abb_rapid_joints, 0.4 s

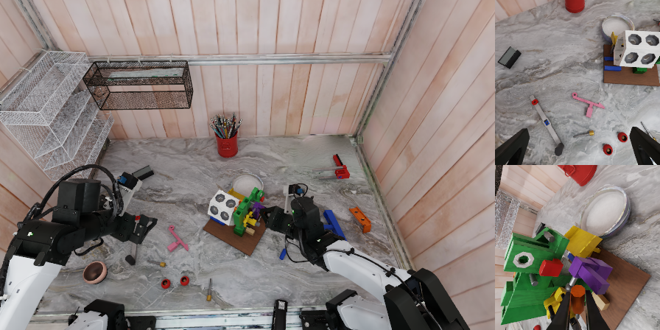R joints 27 64 26 14 -14 47, 292 -116 121, 65 60 -46, 10 -67 -74, 13. L joints -12 49 62 -59 10 12, 231 229 240, 59 -31 -74, -47 -88 0, 99. Camera -115 -55 858, 63 -1 -77, -3 -100 -1
T_ROB_R: MoveAbsJ [26.7,64.4,25.7,14.5,-13.6,47.4], vmax, fine, tool0;
T_ROB_R: g_MoveTo 12.7;
T_ROB_L: MoveAbsJ [-11.8,48.7,62.1,-59.2,10.5,11.5], vmax, fine, tool0;
T_ROB_L: g_MoveTo 99.4;

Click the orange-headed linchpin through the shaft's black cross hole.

T_ROB_R: MoveAbsJ [27.3,63.4,25.4,14.6,-12.9,48.7], vmax, fine, tool0;
T_ROB_R: g_MoveTo 0.0;
T_ROB_L: g_MoveTo 99.5;
